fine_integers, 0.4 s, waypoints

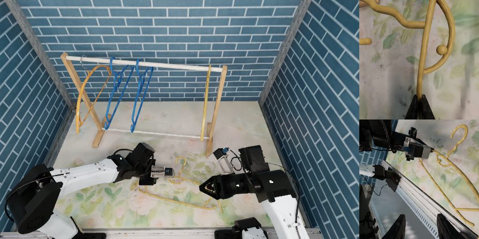R 122 -162 237, 18 75 -63, 42 -64 -65, 41. L 242 11 73, 23 -50 -83, -95 6 -29, 7. Camera -135 -65 881, 65 -1 -76, -1 -100 1
12189,-16194,23720,-22581,-4027,-4308,4110,24198,1118,7284,18761,-21582,8234,653

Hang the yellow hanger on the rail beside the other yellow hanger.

12150,-16184,23684,-22527,-4079,-4325,4188,26676,2953,12463,15292,-22104,12341,0
